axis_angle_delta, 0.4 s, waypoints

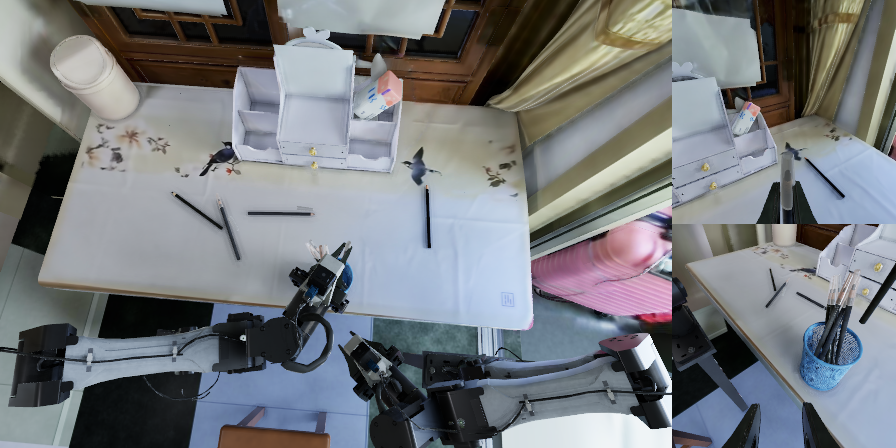R 46 -27 166, 59 69 -42, 76 -65 1, 30. L 191 -6 293, 88 -48 -1, -48 -88 -4, 10. Camera 51 0 885, 30 2 -95, 8 -100 0

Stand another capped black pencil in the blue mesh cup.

right position: 0.0 0.0 0.0; rotation: -0.57 -0.76 -0.32 0.1; gripper: 3.0
left position: -0.5 0.1 -1.0; rotation: -0.61 -0.34 -0.72 0.5; gripper: 0.3
